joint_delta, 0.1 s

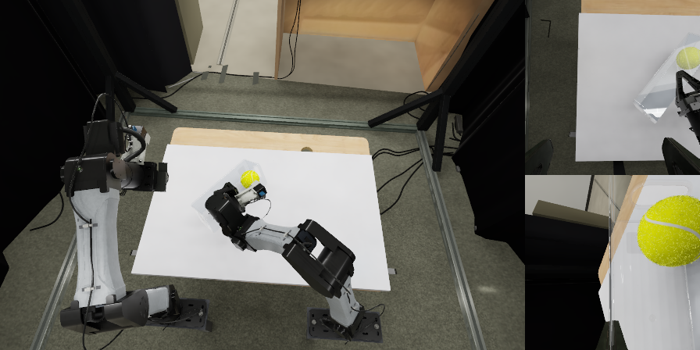R joints 57 114 65 19 40 95, 367 119 114, 90 21 -38, -30 -33 -90, 3. L joints 12 78 98 -83 6 10, 278 293 304, 47 -1 -88, 1 -100 1, 92. Camera -80 -20 962, 50 3 -86, 7 -100 0

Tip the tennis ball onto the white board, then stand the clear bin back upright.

R528525525563575519497
